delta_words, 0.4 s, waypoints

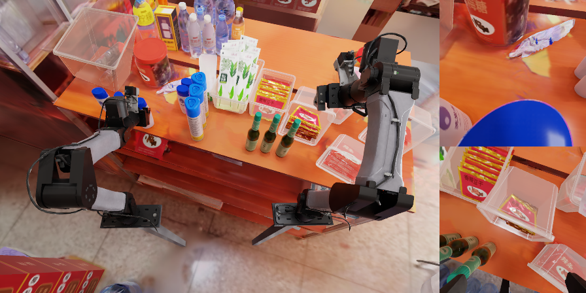R 336 553 436, -2 87 49, 100 0 4, 92. L -311 751 548, 10 56 82, 99 -2 -11, 53. Camera 859, 0 89 45, 100 0 0

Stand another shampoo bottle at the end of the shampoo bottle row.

R right 0 L left 5 down 3 away 6 tipaway 4 ccw 2 close 5
